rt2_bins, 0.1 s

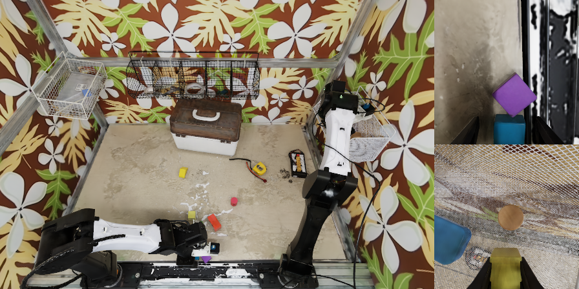R 410 -520 297, 13 -63 -77, -98 -21 1, 29. L 68 16 15, -2 -32 -95, -100 5 0, 57. Camera -108 -60 898, 62 0 -78, 0 -100 0

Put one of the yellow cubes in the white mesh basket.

0 128 128 128 128 128 128 137 128 128 128 128 128 128 209
